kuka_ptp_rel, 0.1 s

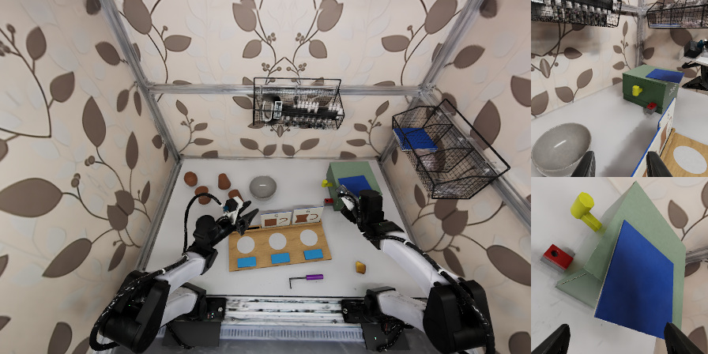R joints 9 68 38 -5 15 -41, 357 -284 164, 83 -11 -55, 34 -69 64, 73. L joints -19 66 15 52 29 0, 289 115 218, 67 -75 1, -75 -67 0, 38. Camera -124 55 898, 63 1 -77, 1 -100 -1

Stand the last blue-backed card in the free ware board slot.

R: PTP_REL {A1 -2.52, A2 -0.70, A3 -2.66, A4 4.64, A5 -4.07, A6 -4.26}
R: GRIP(71.5)
L: GRIP(39.6)
